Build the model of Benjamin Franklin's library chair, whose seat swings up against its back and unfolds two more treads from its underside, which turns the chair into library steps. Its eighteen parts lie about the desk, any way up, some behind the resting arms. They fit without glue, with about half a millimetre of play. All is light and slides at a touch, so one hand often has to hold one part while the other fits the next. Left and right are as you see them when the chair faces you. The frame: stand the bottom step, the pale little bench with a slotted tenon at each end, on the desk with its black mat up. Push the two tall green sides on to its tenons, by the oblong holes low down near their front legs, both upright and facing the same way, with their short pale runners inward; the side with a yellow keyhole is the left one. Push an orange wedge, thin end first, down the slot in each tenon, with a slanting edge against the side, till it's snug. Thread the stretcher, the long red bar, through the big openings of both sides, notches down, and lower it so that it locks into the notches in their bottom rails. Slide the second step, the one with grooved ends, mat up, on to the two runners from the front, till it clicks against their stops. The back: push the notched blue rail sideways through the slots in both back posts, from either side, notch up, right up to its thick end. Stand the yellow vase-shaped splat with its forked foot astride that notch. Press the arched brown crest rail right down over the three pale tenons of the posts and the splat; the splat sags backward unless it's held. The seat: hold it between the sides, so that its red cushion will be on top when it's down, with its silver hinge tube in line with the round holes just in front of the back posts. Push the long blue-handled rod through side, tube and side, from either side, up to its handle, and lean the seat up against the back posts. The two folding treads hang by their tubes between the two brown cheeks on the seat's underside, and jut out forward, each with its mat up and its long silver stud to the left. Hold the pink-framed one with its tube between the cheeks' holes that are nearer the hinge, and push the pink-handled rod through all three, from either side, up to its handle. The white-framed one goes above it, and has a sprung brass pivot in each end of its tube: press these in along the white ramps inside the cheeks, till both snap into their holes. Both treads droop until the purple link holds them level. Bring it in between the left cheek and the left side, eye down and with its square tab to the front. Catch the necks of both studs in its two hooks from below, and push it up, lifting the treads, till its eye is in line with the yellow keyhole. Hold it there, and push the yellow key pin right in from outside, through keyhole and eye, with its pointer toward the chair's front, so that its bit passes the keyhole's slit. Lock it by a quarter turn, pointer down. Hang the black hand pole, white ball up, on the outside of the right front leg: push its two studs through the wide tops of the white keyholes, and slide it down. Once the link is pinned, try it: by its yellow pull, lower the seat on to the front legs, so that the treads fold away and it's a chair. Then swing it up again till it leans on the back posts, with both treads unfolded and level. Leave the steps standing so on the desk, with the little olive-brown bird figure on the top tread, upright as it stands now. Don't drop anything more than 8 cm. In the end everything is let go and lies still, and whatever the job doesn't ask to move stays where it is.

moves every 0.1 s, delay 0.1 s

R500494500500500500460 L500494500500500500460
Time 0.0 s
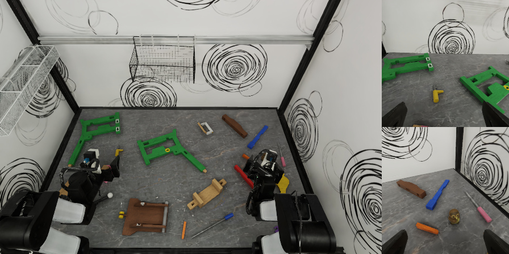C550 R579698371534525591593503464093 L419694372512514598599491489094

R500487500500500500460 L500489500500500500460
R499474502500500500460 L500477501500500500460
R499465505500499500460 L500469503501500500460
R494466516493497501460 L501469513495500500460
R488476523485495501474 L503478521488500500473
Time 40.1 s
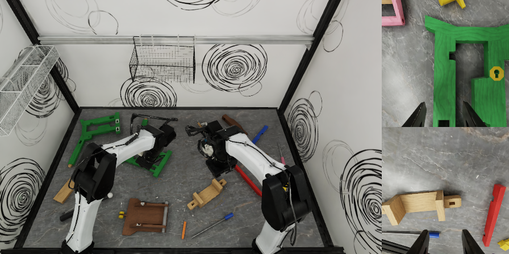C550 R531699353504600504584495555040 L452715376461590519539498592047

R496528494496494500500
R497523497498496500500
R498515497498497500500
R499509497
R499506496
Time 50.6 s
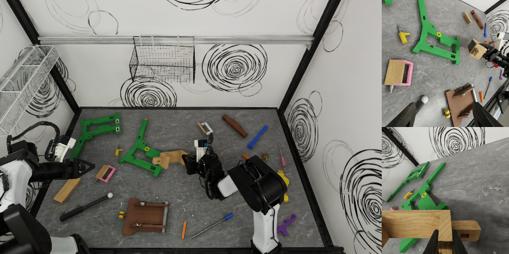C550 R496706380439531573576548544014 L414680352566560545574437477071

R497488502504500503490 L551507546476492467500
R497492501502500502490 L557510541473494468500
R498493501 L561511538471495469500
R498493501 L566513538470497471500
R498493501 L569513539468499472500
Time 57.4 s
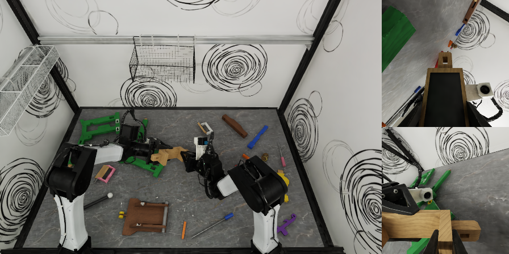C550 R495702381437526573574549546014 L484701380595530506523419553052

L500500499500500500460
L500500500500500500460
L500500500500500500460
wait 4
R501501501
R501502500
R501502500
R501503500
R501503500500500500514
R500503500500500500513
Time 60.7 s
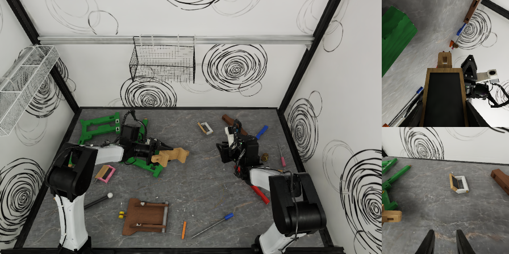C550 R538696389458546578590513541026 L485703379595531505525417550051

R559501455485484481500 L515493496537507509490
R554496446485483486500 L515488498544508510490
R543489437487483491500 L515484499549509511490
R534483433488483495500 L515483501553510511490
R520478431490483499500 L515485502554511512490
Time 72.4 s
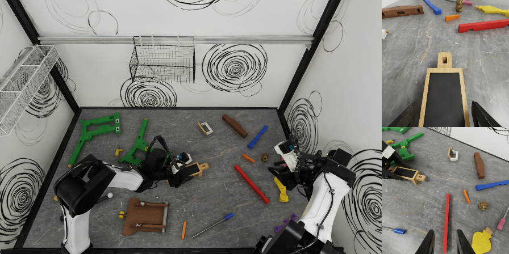C550 R575670346454562563580498560026 L504715366580551533539499408068

L499502499
L499503499
L494500497
L488497494
L482492490
L477482490
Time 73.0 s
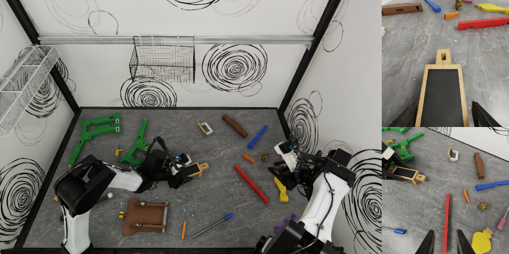C550 R575670346454562563580498560026 L502716365579552533539498408069

L477473493
L478472493
L482481492
L484488491
L479490492498499501500
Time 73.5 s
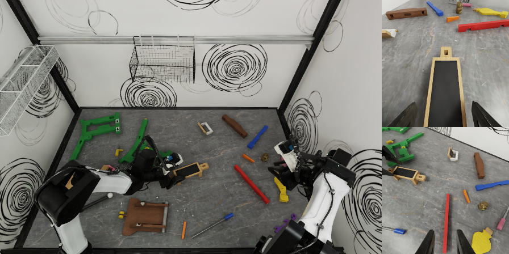C550 R575670346454562563580498560026 L495710363579550534540500408069

L472488493497496502500
L460485493497493502500
L454484492497491503500
L442489499494487505483
L435493506492483507483
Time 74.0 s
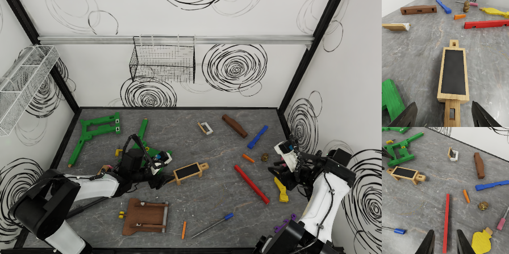C550 R575670346454562563580498560026 L482705362575552540548498412065

L431499525489479509490
L431505536486478511500
L432507546485478511500
L432506550486478511500
L428512543484479511500
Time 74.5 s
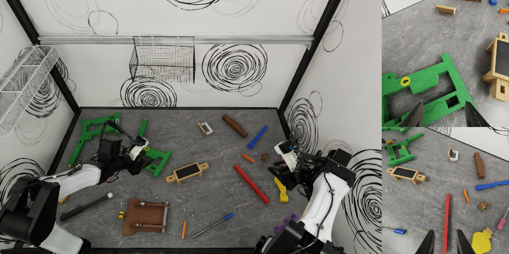C550 R575670346454562563580498560026 L456702378557562553571495430052

L425513536483479510500
L421512529482479509500
L418511523482480509500
L417511516481480508500
L416512510480481507500
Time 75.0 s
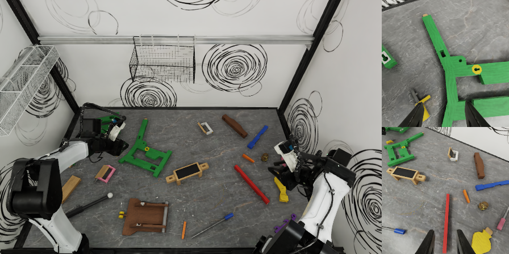C550 R575670346454562563580498560026 L425705396534575556589493454052

L416512505479482506500
L416512502478483506500
L421512497477485505500
L427512492477487505500
L437513484477489503500
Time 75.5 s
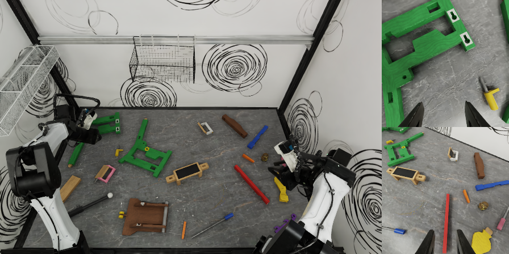C550 R575670346454562563580498560026 L390707406515587548598494479052

L445513479478490502500
L457514476480492501500
L465515475482494501500
L481517479486496500500
L492518484489498499500
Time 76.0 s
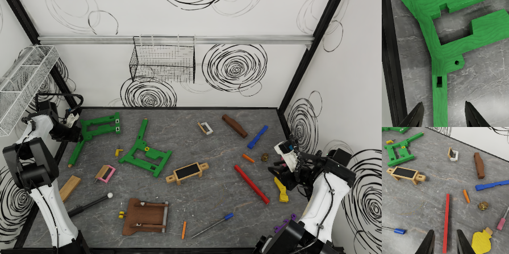C550 R575670346454562563580498560026 L370711404507594534600495493052

L499513487492499499500
L500507490494500499500
L499502492495500500500
L499501492496500500500
L499501492496500500500
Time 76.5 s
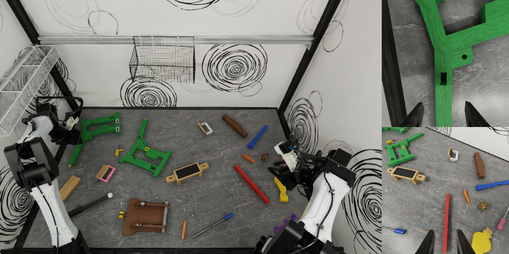C550 R575670346454562563580498560026 L369714403507595529600494494052

L500502492496500500500
L500502492496500500500
L499502492496500500500
L500502492496500500500
L500502492496500500500
L500502492496500500500
L500502492496500500500
L500502492496500500500
L500502492496500499500
L500501494497500499500
L500501496
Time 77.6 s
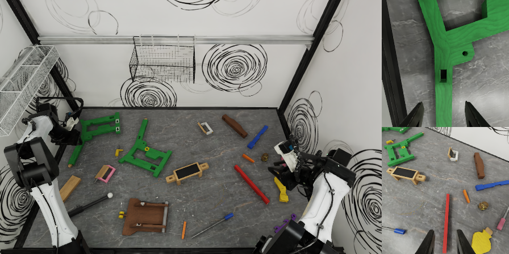C550 R575670346454562563580498560026 L369715401507596527600494494052

L499500499
L498500499
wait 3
L498500500
hold
hold
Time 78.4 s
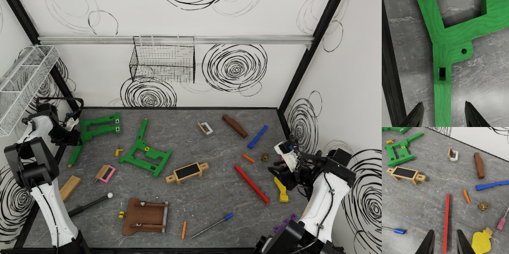C550 R575670346454562563580498560026 L369715401508596526600494494052

hold
hold
L498504500
L499508501
L499513503
L500515505
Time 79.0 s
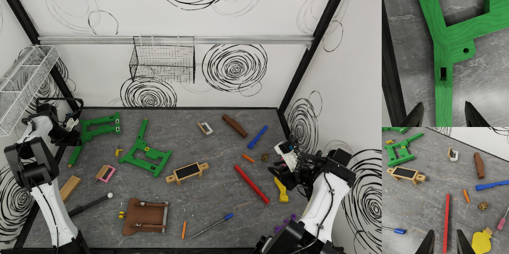C550 R575670346454562563580498560026 L368716401508596525600493494052

L500514505
L501512504
L501511504
L502512504
L503513502
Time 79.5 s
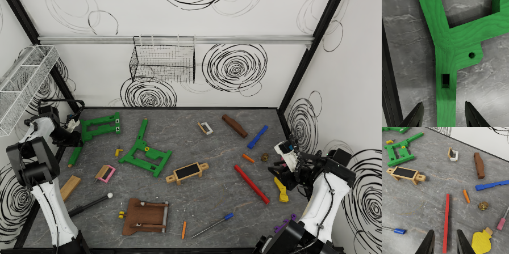C550 R575670346454562563580498560026 L368719402508596526600494494052

L504513501
L504513501
L504511501
L505510500
L505508500
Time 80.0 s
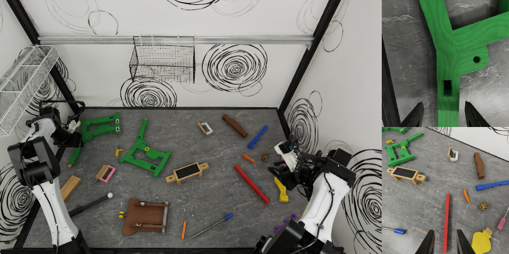C550 R575670346454562563580498560026 L367722403507596526600494494052

L505507499
L505506499
L505506499
L505506499
L505506499
L505506499
L504506499
L503506499
L502504499
